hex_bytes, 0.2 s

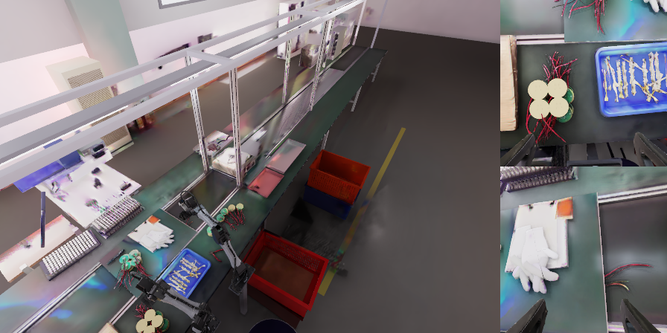R -510 1503 1090, -68 68 28, 54 20 82, 70. L -524 1395 485, -37 89 28, 57 -2 82, 93. Camera 1705, 0 68 74, 100 0 0

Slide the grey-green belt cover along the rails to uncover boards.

7D28A1AAF8978EA81F522800800800800800800000
